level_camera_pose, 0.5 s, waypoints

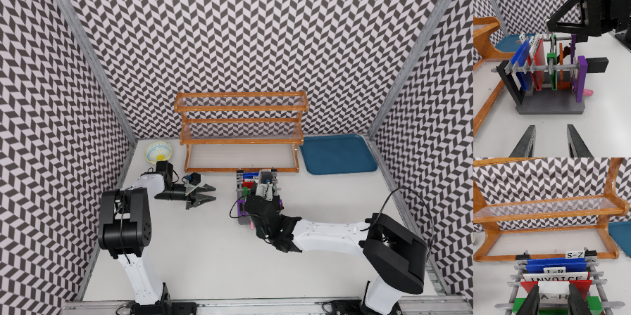R 59 695 453, -3 24 97, 100 10 1, 29. L -103 754 454, 96 27 9, 7 8 -99, 33. Camera 875, -2 77 64, 100 2 0
R515674363497524597600510501029 L474688364596527509507508401033

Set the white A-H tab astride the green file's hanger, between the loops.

R515677363497525597600507502000
